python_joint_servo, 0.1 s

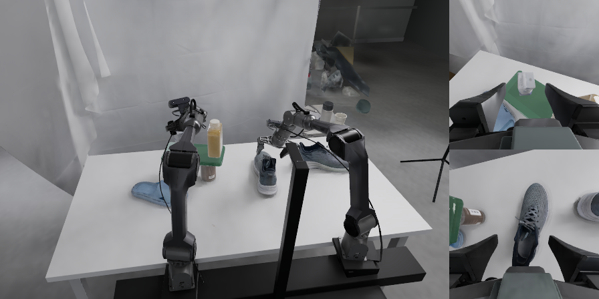R joints 35 113 -94 8 57 19, 436 -115 146, 30 25 -92, -2 -96 -26, 104. L joints -15 98 -95 31 49 -45, 487 255 279, 74 22 -64, 30 -95 1, 74. Camera -656 272 932, 82 -14 -56, -17 -99 0
right.servo_j([0.613, 1.967, -1.632, 0.146, 0.995, 0.329])
right.gripper.move(0.104)
left.servo_j([-0.256, 1.713, -1.658, 0.542, 0.864, -0.787])
left.gripper.move(0.074)

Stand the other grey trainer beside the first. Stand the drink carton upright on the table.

right.servo_j([0.618, 1.972, -1.637, 0.140, 0.970, 0.337])
left.servo_j([-0.257, 1.715, -1.659, 0.538, 0.862, -0.784])
